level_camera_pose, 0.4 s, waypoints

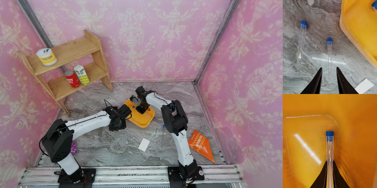R -6 850 531, -21 97 16, 58 -1 81, 12. L -152 802 379, -6 96 26, 98 0 21, 35. Camera 870, 0 77 64, 100 0 0
R498713383479597516558499581012 L462701345494596526598500521035

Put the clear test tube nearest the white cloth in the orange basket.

R498713383479597515558500581025 L462701345495597526598500521034
